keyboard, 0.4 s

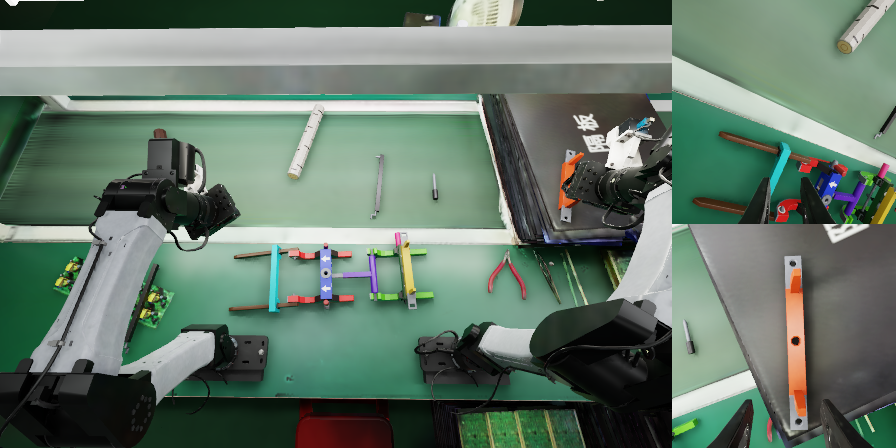R 466 532 289, 15 89 44, 93 1 -36, 50. L -232 595 266, 19 93 32, 85 -32 43, 23. Camera 773, -1 92 38, 100 2 0

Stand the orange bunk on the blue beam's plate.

R> d5 f7 w7 x1
